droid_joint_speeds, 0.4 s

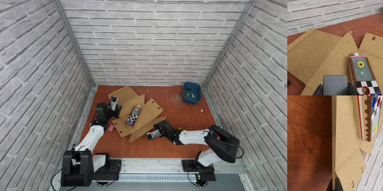R joints 52 88 29 19 13 -80, 260 -34 58, 64 45 -63, 51 36 78, 2. L joints 1 66 33 6 21 11, 357 240 180, 83 -36 -43, -40 -92 0, 30. Camera -124 64 901, 63 -1 -78, 0 -100 1

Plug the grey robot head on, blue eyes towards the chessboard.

[0.51, 0.00, 0.09, -0.40, 0.63, 0.69, 1.00, 0.00, 0.00, 0.00, 0.00, 0.00, 0.00, 0.74]
